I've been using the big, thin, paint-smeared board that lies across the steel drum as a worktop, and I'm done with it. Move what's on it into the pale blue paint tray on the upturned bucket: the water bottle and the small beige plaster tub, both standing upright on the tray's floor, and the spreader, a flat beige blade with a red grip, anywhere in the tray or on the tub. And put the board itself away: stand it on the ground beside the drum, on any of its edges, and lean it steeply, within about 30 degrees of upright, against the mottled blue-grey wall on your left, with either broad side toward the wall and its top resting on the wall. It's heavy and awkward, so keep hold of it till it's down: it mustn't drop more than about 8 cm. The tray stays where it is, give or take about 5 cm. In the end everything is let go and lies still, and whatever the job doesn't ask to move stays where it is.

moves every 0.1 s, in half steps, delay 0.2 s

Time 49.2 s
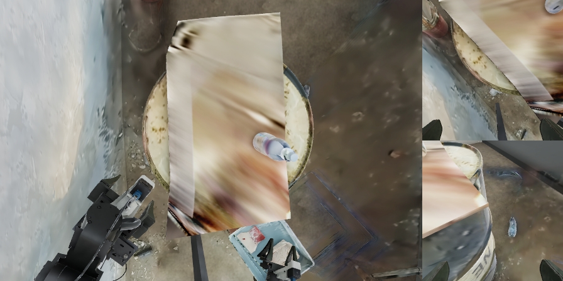C598 R586738143533534588592509462088 L475671210533587538575500433092

R487402597509510491500
R500408588509514489500
R505416577509516489500
R507424569509516489500
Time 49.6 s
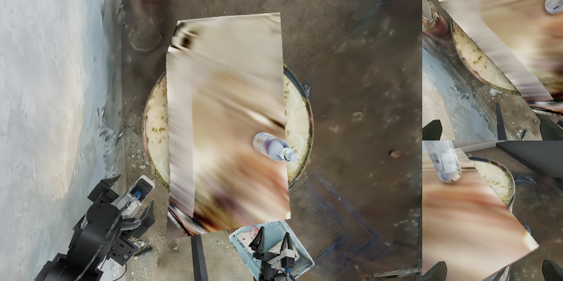C598 R576727160525532591595511470091 L475671210533587538575500433092

R512438545507516491500
R512436547509514489500
R507432557509512489500
R497426572511510487500
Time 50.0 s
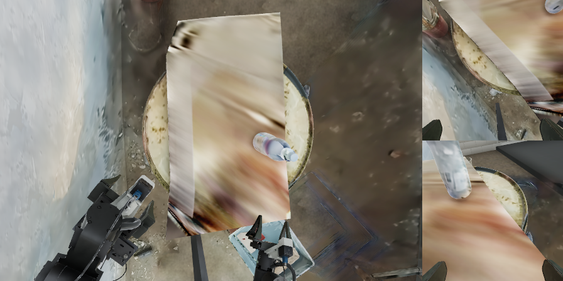C598 R572721170527531591594510469091 L475671210533587538575500433092

R505440553509510489500
R505450551509512491500
R502456558507510493500
R493452576507508493500
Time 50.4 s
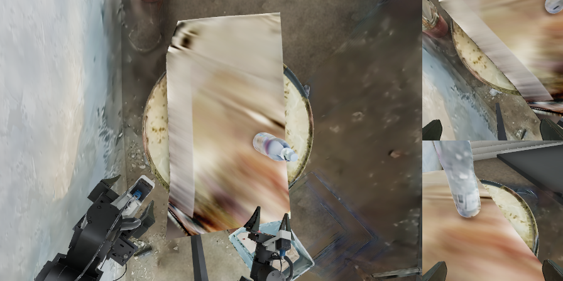C598 R569713180528526592595507469091 L475671210533587538575500433092

R501460554507508493500
R503462555507508493500
R502462562507508493500
R495456574509506491500
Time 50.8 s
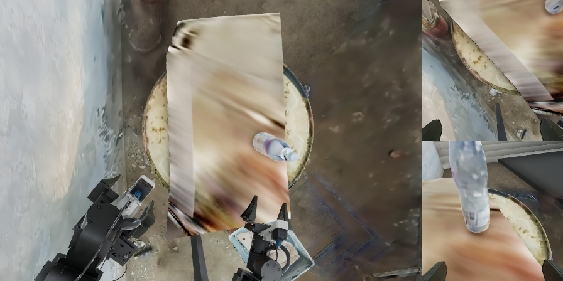C598 R566708190527523593595505471091 L475671210533587538575500433092

R499462556509506493500
R507470549507508495500
R512476545507508495500
R510476545507508495500
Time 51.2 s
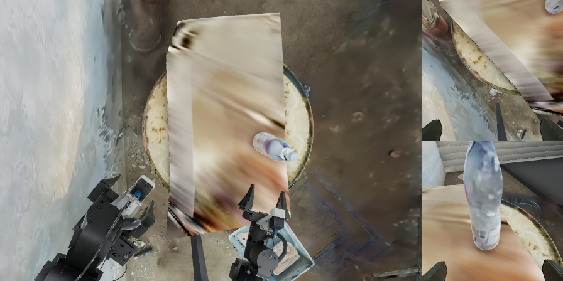C598 R563705199527520594596504472091 L475671210533587538575500433092

R510478539505506494500
R511476535507506495500
R511478529505506494500
R510482525504506496500
